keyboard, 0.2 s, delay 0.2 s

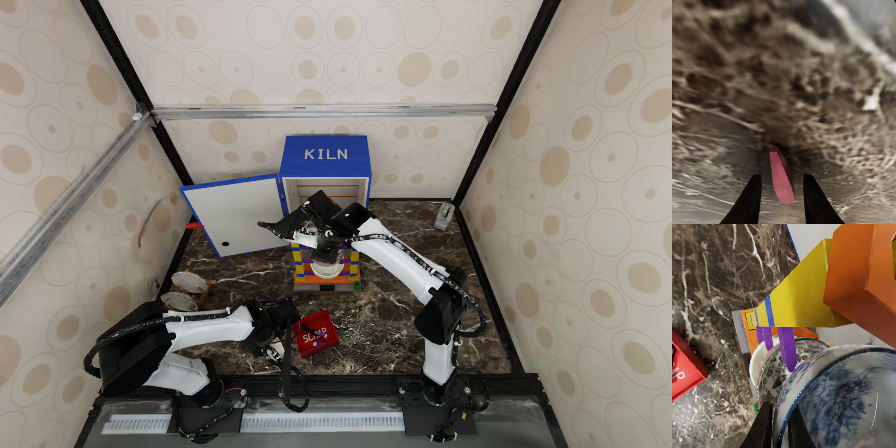R -48 662 462, -30 89 35, 20 -31 93, 10. L -215 888 282, -16 97 18, -74 0 -67, 31. Camera 907, 0 77 64, 100 0 0

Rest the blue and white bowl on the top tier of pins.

R> d1 x7
